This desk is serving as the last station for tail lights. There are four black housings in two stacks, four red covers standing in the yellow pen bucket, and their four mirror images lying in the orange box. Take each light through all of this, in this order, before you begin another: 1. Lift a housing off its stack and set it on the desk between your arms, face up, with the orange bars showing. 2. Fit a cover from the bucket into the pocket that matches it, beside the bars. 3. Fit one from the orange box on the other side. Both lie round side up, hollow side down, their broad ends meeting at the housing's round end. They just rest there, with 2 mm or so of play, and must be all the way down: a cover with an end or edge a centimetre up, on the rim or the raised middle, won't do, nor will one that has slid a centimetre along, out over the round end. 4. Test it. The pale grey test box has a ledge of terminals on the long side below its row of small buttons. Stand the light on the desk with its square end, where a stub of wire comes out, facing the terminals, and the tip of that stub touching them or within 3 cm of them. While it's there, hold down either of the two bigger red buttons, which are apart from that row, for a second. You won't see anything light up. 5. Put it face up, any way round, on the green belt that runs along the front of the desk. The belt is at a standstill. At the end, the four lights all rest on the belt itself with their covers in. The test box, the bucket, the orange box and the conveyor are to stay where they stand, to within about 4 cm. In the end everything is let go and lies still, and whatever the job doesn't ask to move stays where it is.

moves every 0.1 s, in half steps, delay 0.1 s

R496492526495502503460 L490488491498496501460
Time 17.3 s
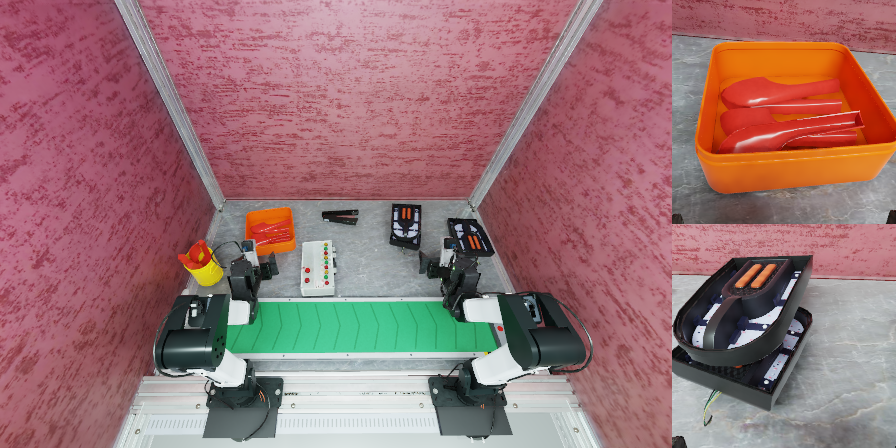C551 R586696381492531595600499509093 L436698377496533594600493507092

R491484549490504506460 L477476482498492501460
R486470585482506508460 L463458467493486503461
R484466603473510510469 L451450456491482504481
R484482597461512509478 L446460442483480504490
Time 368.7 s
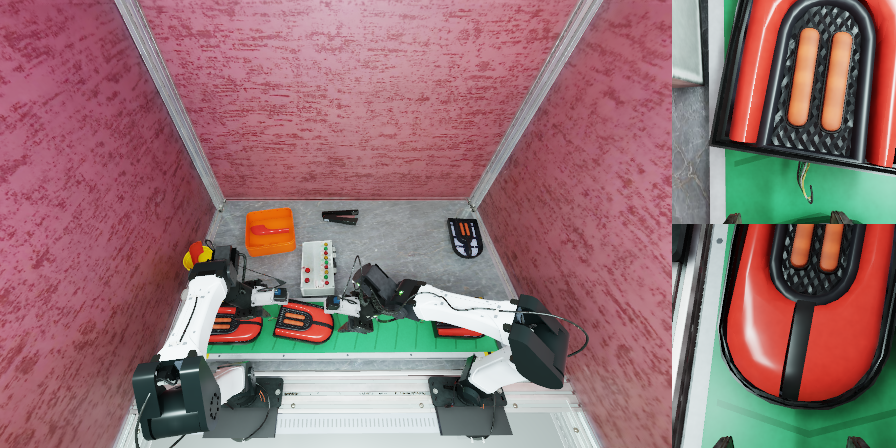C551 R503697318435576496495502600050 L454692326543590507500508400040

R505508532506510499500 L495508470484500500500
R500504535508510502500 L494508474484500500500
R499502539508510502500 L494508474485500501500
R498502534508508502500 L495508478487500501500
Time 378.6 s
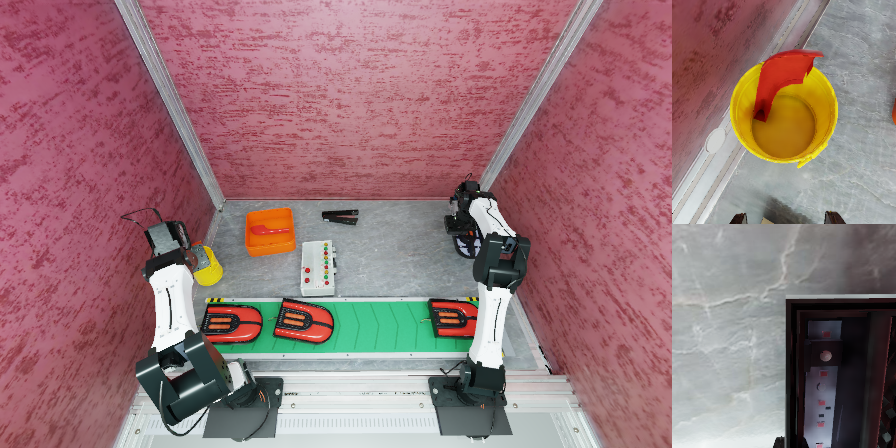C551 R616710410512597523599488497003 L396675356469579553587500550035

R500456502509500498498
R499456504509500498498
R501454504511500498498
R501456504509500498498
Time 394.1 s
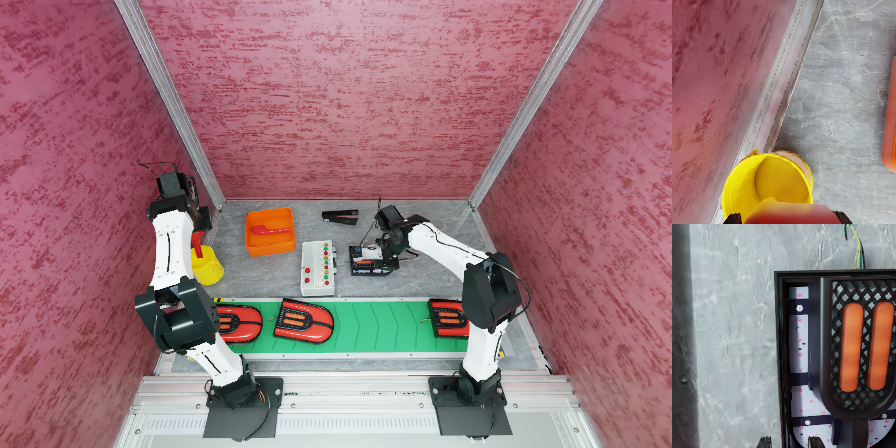C551 R534702368474596511495488599016 L394664381468582547592515535040

L507474487
L507474489
L506472493
L505472497
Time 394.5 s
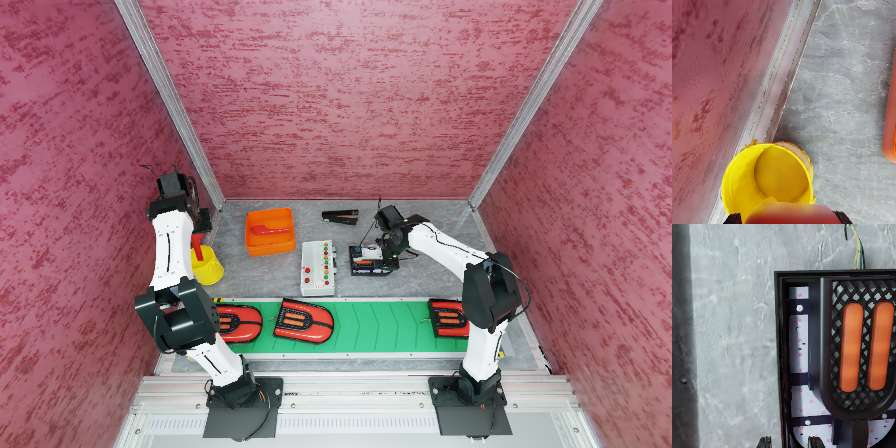C551 R534702368474596511495488599016 L395664380469583546592515535040

L502480499
L500492500
hold
L500506502
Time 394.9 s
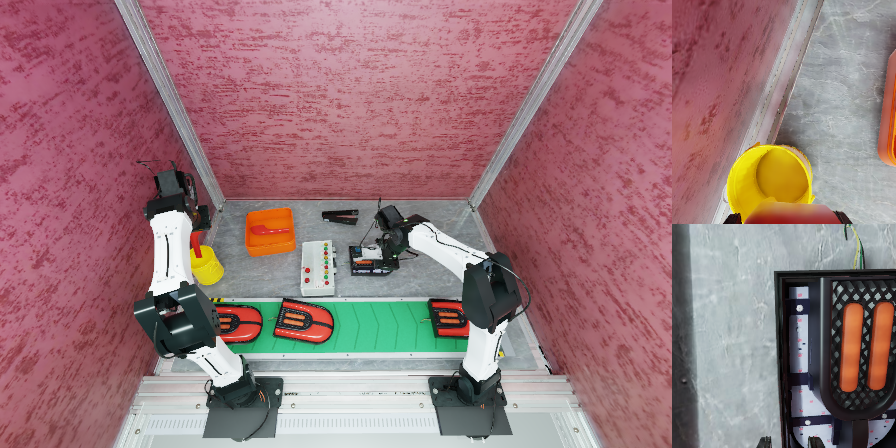C551 R534702368474596511495488599016 L395660379468581548592515535040

L500506502
L500506502
L500506502
L500506502
L500506502
L500506502
L500506502
L500506502
L500506502
L500506502
L500506502
L500506502
L500506502
R492492500494510507516 L520496492503510505490
R482486500491518514516 L543488483506520510490
R469474501482532525509 L578478465512536519490
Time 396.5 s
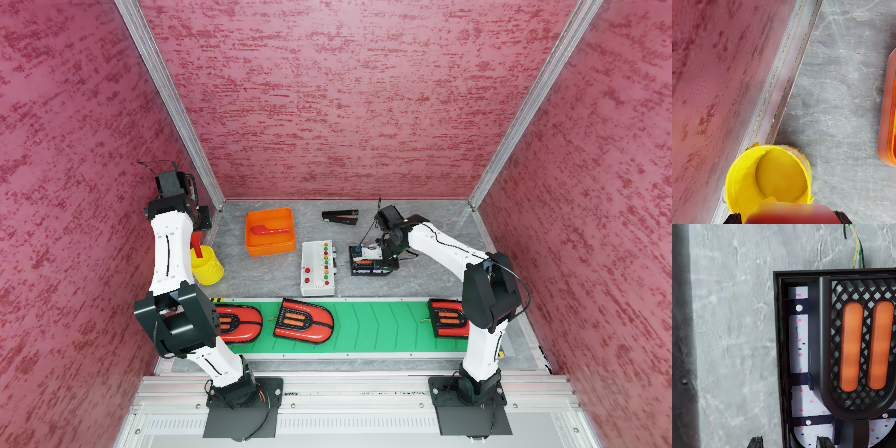C551 R534702368473596510497489599027 L397662379469582548593516534040

R456460502478540532500 L601452456522548530490
R445444506470550540500 L615444455532560538490
R439434504465556545500 L617450464539566544490
R438428502456562547500 L614472477541566546490
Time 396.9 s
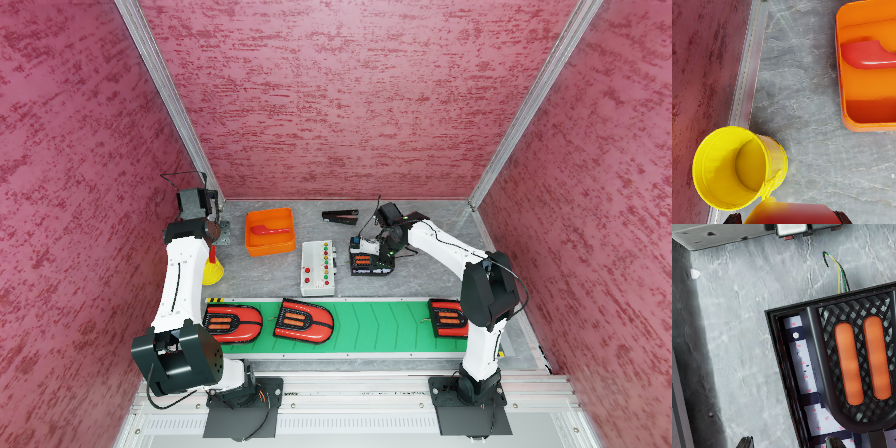C551 R529698368464593507518500598032 L415660371474575561596525512040

R437426496449562550500 L611484489542566549490
R438422494444562548500 L612486504546564550490
R440418492437560549500 L615482510550564551490
R442410493434558546500 L620476516557560548490
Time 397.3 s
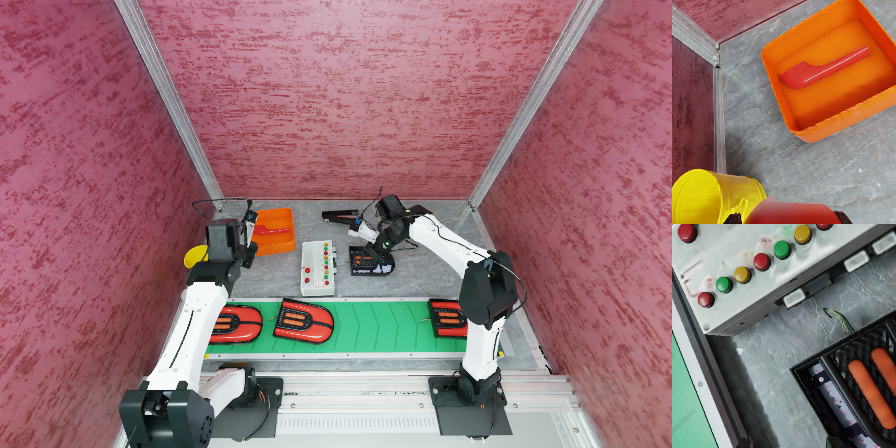C551 R522689368447585501545527585032 L435665366486560579588544483040

R447406492432554546500 L623468517561558547490
R449402488428550545500 L626460513564552542490
R452400487424546544500 L627452511568548536490
R458400486423542541500 L627442503569544529490
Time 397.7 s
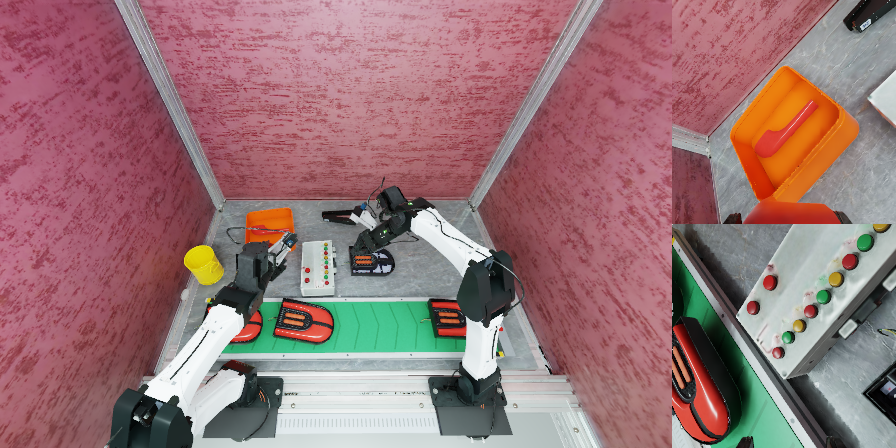C551 R515678368431572494557560556032 L458669365505541591567566467040

R462398485421538539500 L624438496568538524490
R469402484426532534500 L624440486566534517490
R473406485431526531500 L623440475563532513490
R478416489440518527500 L613440465560526506490
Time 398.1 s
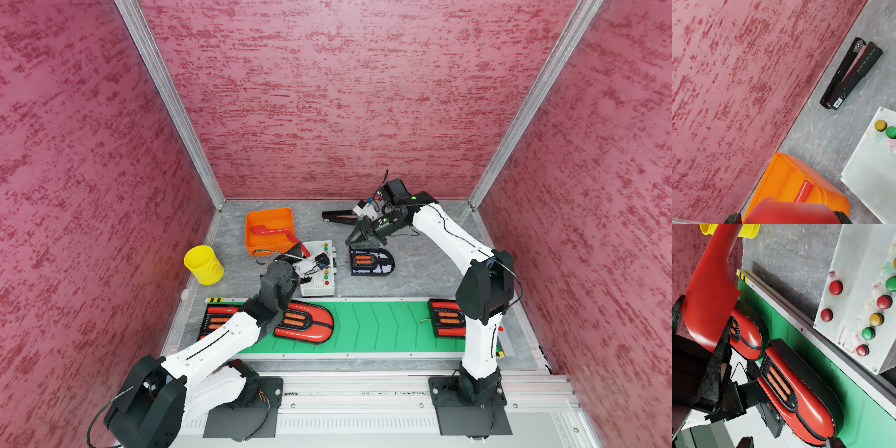C551 R510667366419557486554582518032 L481669363526519595549582470040

R484426490447514523500 L606438459557524501490
R489444493465508518500 L583442462550516495490
R493460494480504514500 L562444465543512494490
R495470497491500510500 L527448480531504491490
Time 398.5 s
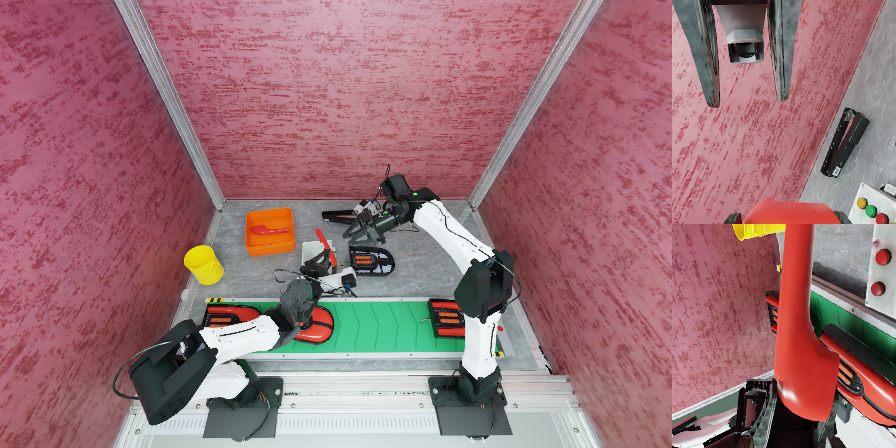C551 R508660365414546481549587491032 L501668356542500591540590481040

R496474499500498510500 L505454489523500491490
R496474499502498509500 L493464496516496493490
R498474501504498509500 L492478498511498498490
R498478501504498509500 L495488497506498499490
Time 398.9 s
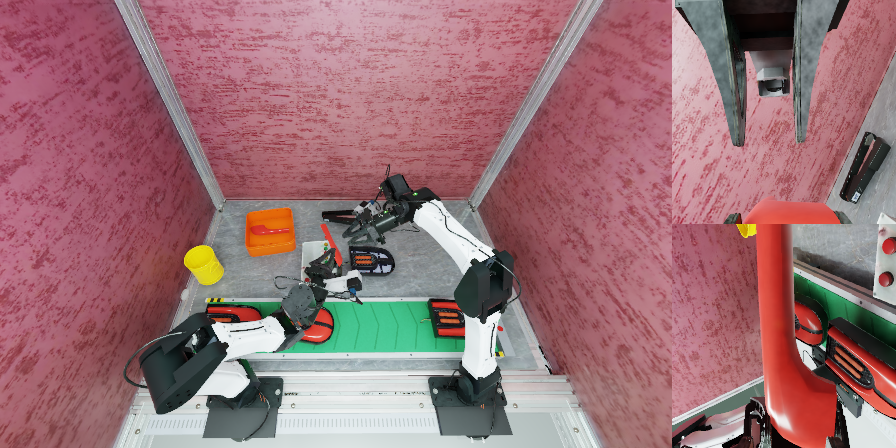C551 R507659364413545480547587489032 L502663355541492591544589488040

R499482504504498507500 L497492497
R499488504505498505500 L497494497
R499492504 L499496498
hold
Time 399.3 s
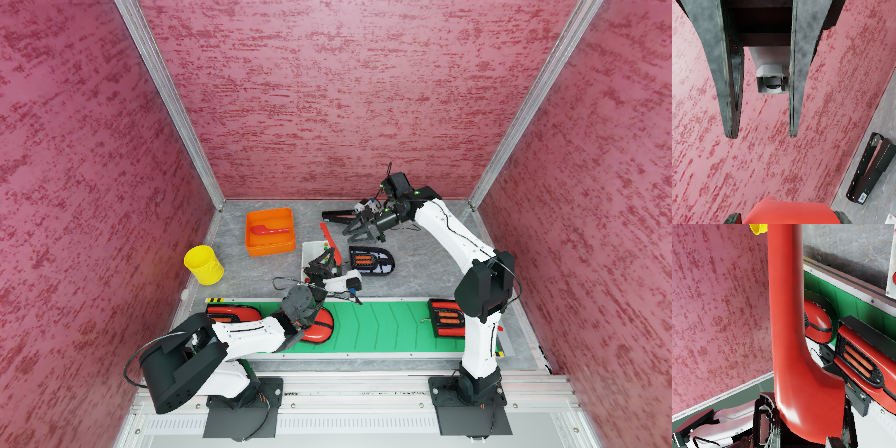C551 R507656365412542479545589490032 L502662355541490591544589490040

hold
hold
hold
hold
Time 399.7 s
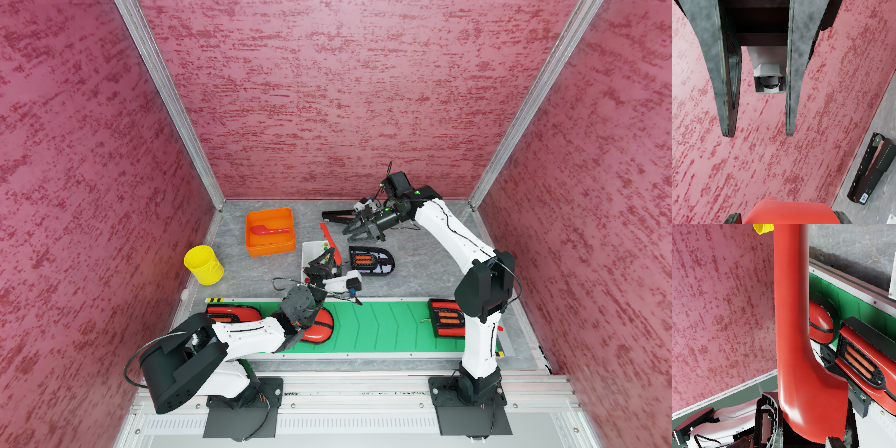C551 R507656365411542480544589491032 L502662355541490591543590490040

hold
R500504500
hold
R500504500
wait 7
R485510513499500496500
R471518526
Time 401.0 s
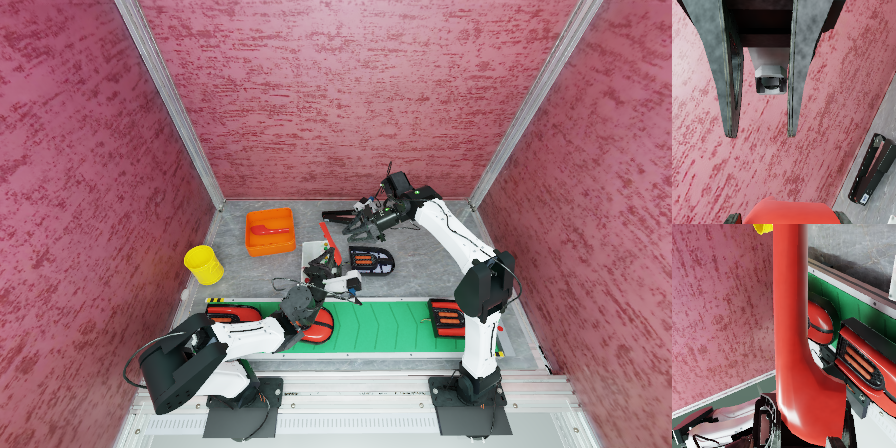C551 R507656365411542480544589491032 L502662355541490591544589491040

R457522541501498494500
R457520541502500492500
R465510525502500492500
R474504513499500494500
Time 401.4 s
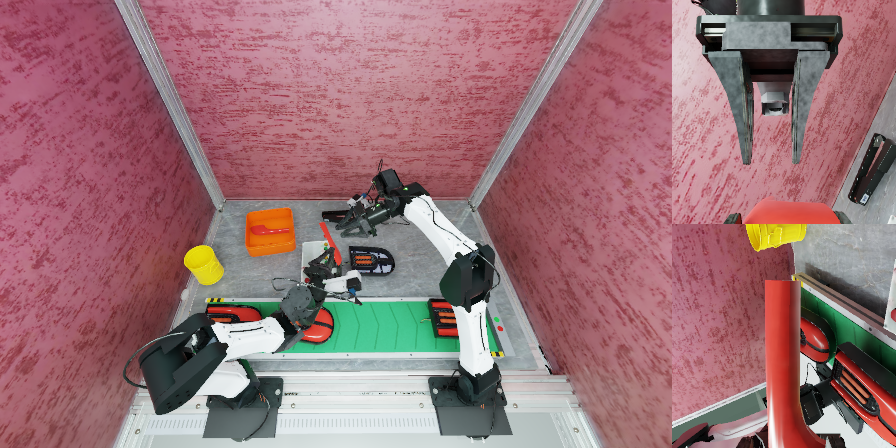C551 R502660373412543480545589493032 L502662355541490591544589491040

R481502510497500493500
R486500507497500493500
R492504500496502493500
R488508489496502493500
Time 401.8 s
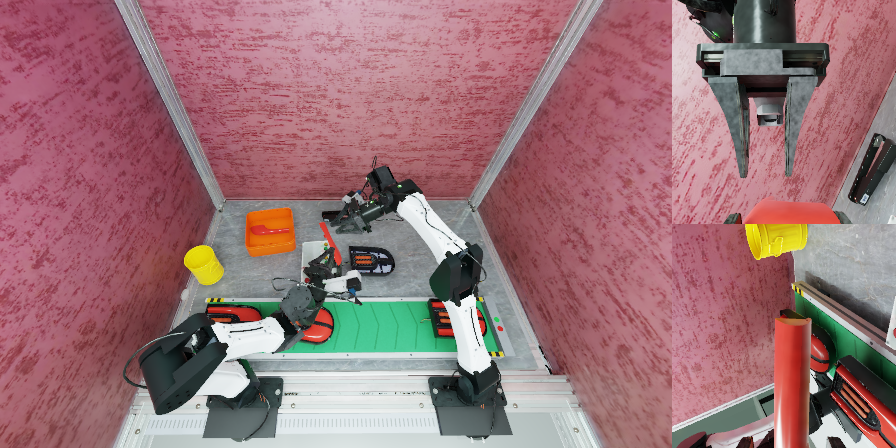C551 R499661376412544480546589493032 L502662355541490591544589491040

R483506486
R477508484
R478502487
R479492491
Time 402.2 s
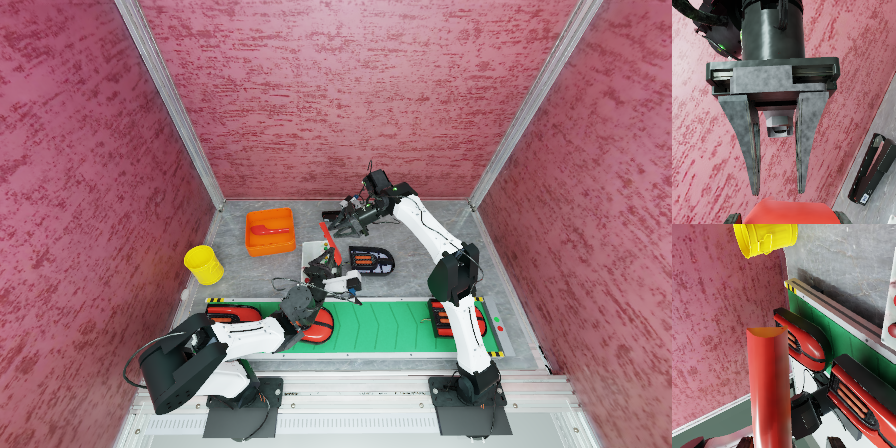C551 R496666375414545478548587490032 L502662355541490591544589490040

R481486492506502499500
R481484492506502499500
R482484490506500499500 L502494499
R486482489506500499495 L504494499
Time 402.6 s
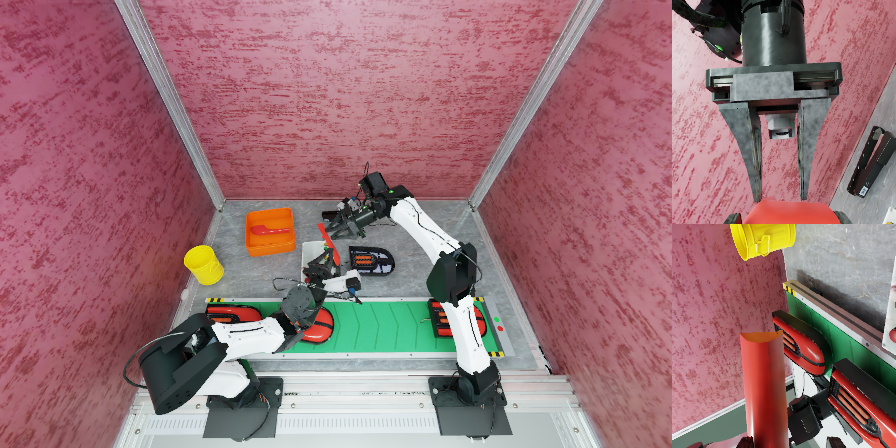C551 R495667375413545478548587490032 L501663355539491592543590490040

R488480489506500499495 L507492497
R490480489 L507492497502506499490
R493482488 L507492497
R494482488 L502492500
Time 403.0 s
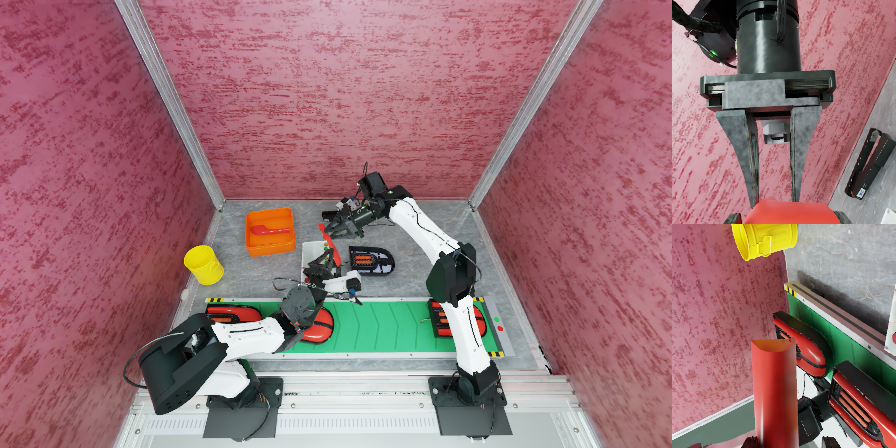C551 R494666375413545478548587491028 L502663355540491591543590489040

R496482491 L498492501
R498480491 L495494503
R505480497 L495498503
R506482499503502503481 L495500503
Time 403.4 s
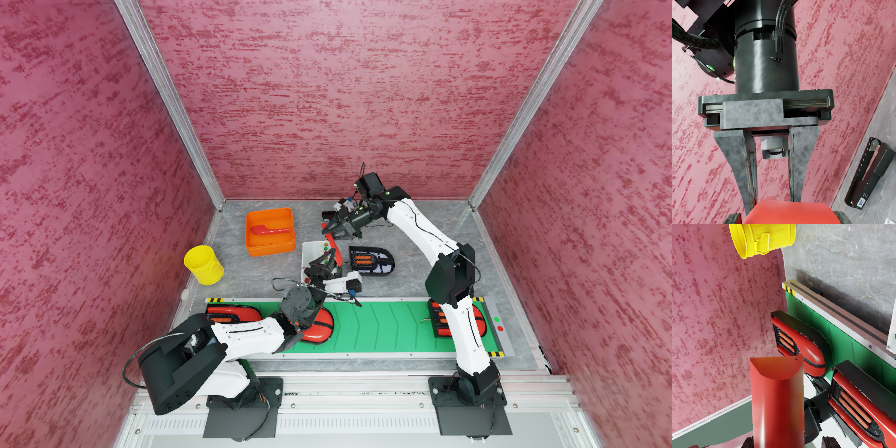C551 R492666374414546478549587492028 L503662354543490590544589489040

R504490501501502502481 L495502503
R501498502500500502490 L495504503
R501500502500500502490 L497506503
R500500502500500502490 L497506503
